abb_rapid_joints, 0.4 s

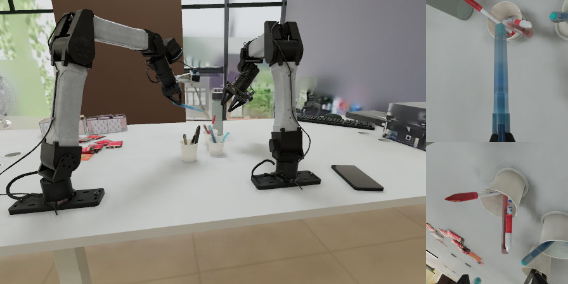R joints 0 104 94 -68 -32 60, 381 -219 173, 17 53 -83, -80 -42 -44, 50. L joints -43 106 101 -52 -1 50, 348 -14 201, 41 -35 -84, -90 -3 -43, 7. Camera -580 22 329, 94 -18 -31, -18 -98 0
T_ROB_R: MoveAbsJ [0.4,103.9,93.6,-67.7,-31.9,60.2], vmax, fine, tool0;
T_ROB_R: g_MoveTo 49.9;
T_ROB_L: MoveAbsJ [-43.4,106.4,101.1,-51.9,-1.0,49.7], vmax, fine, tool0;
T_ROB_L: g_MoveTo 7.1;

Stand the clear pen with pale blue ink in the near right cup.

T_ROB_R: MoveAbsJ [-2.6,103.1,101.4,-74.2,-27.3,45.3], vmax, fine, tool0;
T_ROB_R: g_MoveTo 63.1;
T_ROB_L: MoveAbsJ [-54.3,114.2,116.4,-62.6,-14.0,51.5], vmax, fine, tool0;
T_ROB_L: g_MoveTo 0.0;
